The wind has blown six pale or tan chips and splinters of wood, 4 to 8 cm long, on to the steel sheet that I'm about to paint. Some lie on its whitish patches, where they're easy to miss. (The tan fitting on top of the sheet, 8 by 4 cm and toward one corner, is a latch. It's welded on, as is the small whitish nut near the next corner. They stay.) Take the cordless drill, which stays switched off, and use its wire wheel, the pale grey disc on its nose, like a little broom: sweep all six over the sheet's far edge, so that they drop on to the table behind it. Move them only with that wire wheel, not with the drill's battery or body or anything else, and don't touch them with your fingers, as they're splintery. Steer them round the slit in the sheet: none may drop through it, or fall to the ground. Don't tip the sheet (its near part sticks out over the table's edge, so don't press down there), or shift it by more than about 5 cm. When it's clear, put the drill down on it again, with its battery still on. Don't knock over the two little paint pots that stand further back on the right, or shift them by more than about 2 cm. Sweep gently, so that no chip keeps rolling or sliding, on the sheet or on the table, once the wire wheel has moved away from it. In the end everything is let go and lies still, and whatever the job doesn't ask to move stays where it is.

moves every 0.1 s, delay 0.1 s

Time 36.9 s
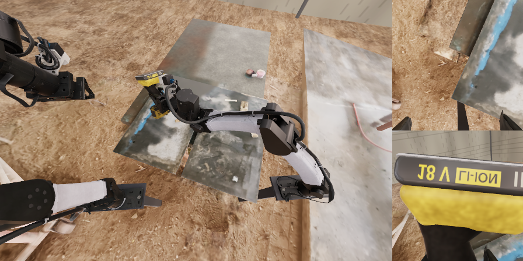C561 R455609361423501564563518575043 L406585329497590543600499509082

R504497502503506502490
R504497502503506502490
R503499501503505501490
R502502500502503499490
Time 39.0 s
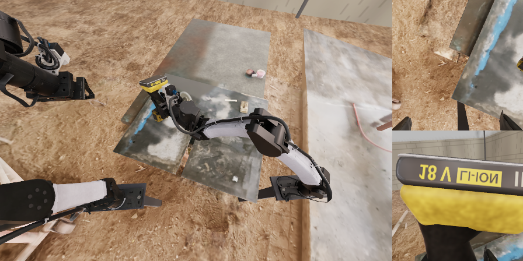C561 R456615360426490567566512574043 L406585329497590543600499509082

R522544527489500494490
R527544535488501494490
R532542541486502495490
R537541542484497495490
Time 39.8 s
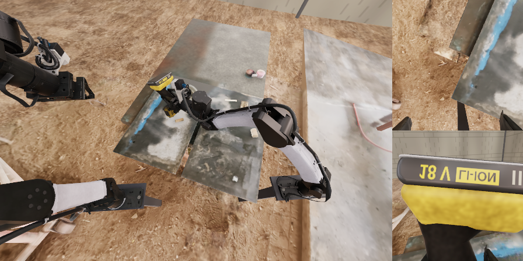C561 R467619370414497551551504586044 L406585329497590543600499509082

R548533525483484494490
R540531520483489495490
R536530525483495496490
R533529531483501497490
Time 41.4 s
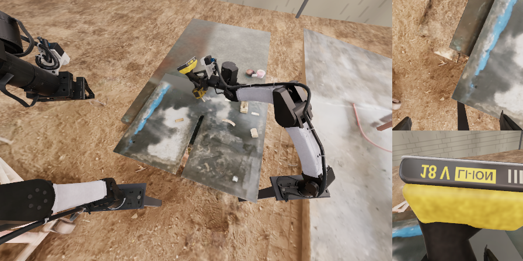C561 R497625403411516543546517587044 L406585329497590543600499509082

R506418514506499508490
R503423507510498509490
R498426492509496508490
R495428479506495507490
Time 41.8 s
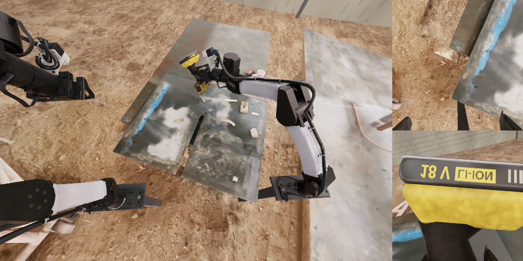C561 R497618407412515544546519587044 L406585329497590543600499509082

R497430482506496507490
R499428484507497507490
R500428485508497507490
R503429488508497507490
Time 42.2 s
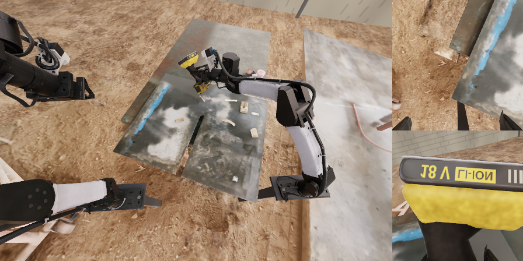C561 R496617405411516543545520587044 L406585329497590543600499509082

R498433476508497507490
R493436463507496507490
R489439458507495507490
R483444452507494507490
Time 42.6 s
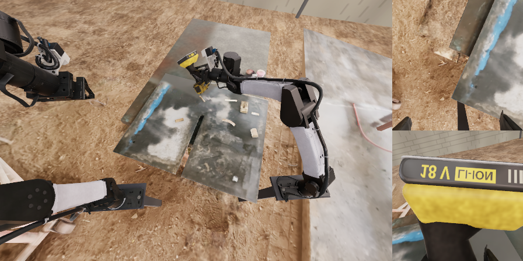C561 R495613399410515541544519588044 L406585329497590543600499509082

R482451451506495506490
R486457457504496505490
R489461460504498505490
R491462462504499505490
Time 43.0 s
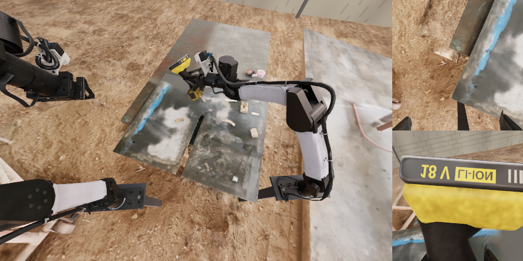C561 R486610383407513533535518592044 L406585329497590543600499509082

R494462466504500505490
R492460465504500505490
R491459463504499506490
R491458464505499506490
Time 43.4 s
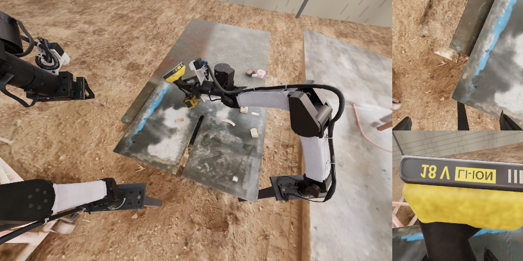C561 R481611372406514531534519592044 L406585329497590543600499509082

R490459462504498506490
R489461460504499506490
R490463462504499506490
R490464462504499506490
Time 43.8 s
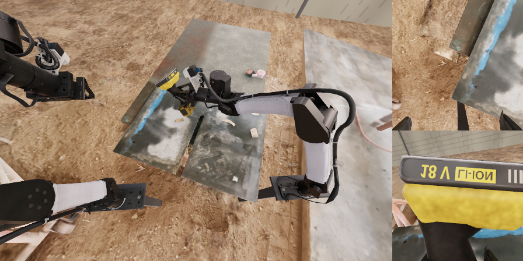C561 R475610358405514527529518594044 L406585329497590543600499509082

R490465462503499506490
R491466464503500506490
R491466463503500506490
R490465463503500506490
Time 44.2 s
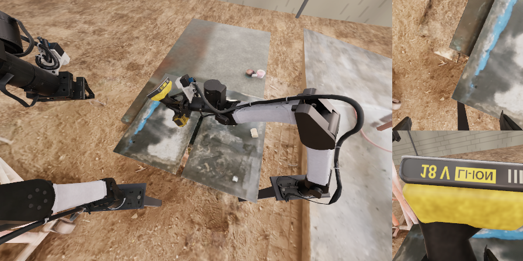C561 R470610345403514522524517595044 L406585329497590543600499509082

R490465464502500506490
R490465463502499507490
R491465463502499507490
R491466464502500507490
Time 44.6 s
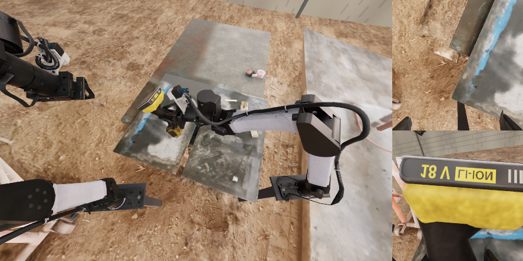C561 R463610331403514518520517596044 L406585329497590543600499509082

R491471465502500506490
R492474469502501507490
R494477475502501506490
R496479483501502506490
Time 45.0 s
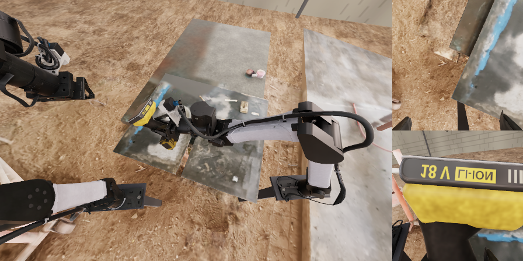C561 R458610318402512513515516597044 L406585329497590543600499509082

R499487494501503505490
R502492503501504504490
R503498508500504503490
R503503508500504502490
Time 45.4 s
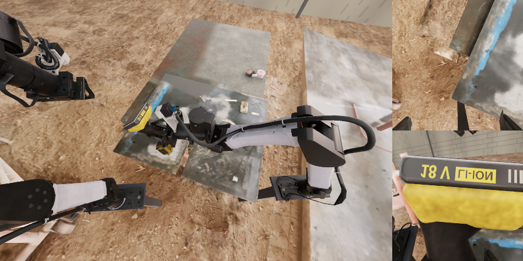C561 R457608314401509513514516598044 L406585329497590543600499509082

R503506507500503501490
R502509507499503501490
R501512507499503500490
R500515507499503500490
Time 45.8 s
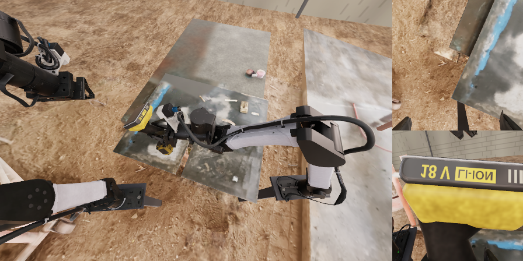C561 R458608314401507513514515598044 L406585329497590543600499509082

R500516507499503499490
R500517507498503498490
R500518507498503497490
R500518507498503498490
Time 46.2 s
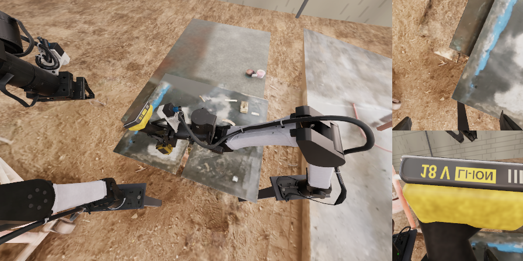C561 R458607314401505514514515598044 L406585329497590543600499509082

R500518507498503498490
R500518507498503497490
R500516507498502497490
R500511505
R500505502
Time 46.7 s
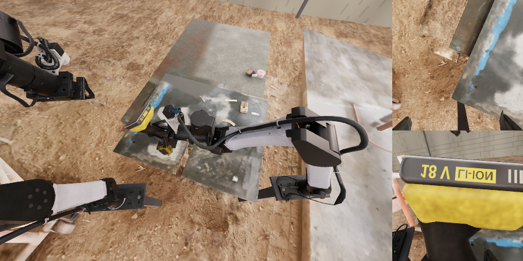C561 R458612315401508515516516597044 L406585329497590543600499509082

hold
R500497501
R500497500
R500510500
R499524500
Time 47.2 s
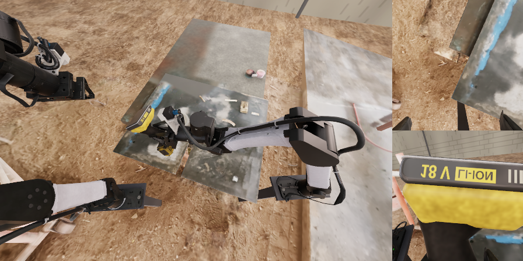C561 R458613315401508515516516597044 L406585329497590543600499509082

R499537501
R500547501
R503542507498500496490
R505532514497500497490
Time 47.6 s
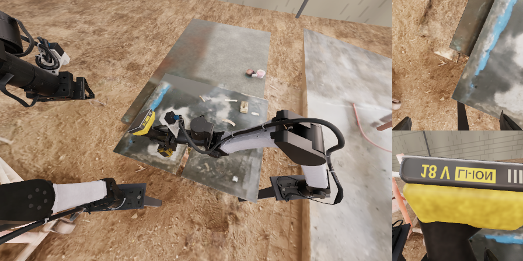C561 R457618315401503515515513598044 L406585329497590543600499509082

R507531522495500495490
R508531528495500494490
R508531532495500494490
R508531534494500494490
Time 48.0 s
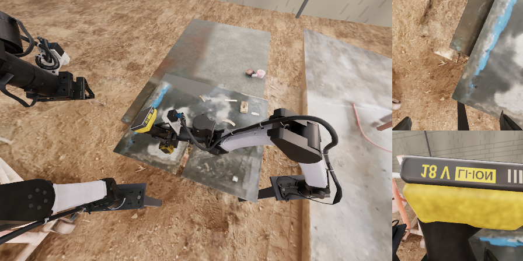C561 R459619321401501515515511598044 L406585329497590543600499509082

R507532540493501493490
R507533546492503493490
R506532541492503493490
R502534543491510494490
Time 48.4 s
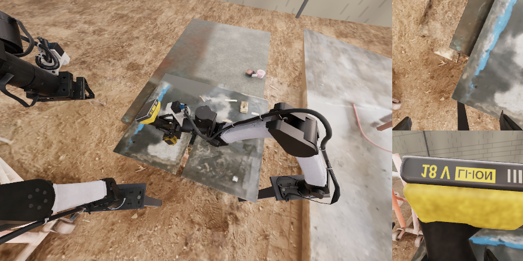C561 R461619332401502516516510598044 L406585329497590543600499509082

R498535546490516494490
R496535539490516494490
R499534540490513495490
R502532544491510496490
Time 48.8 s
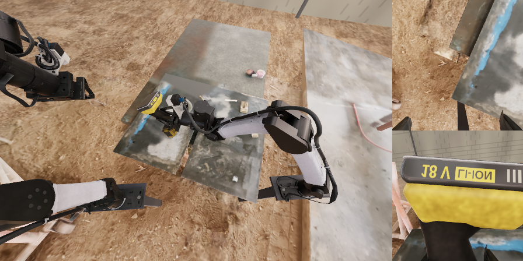C561 R460619341404502526527510596044 L406585329497590543600499509082

R509532551491506497490
R517531557491504497490
R517531545490503496490
R518530543490503497490
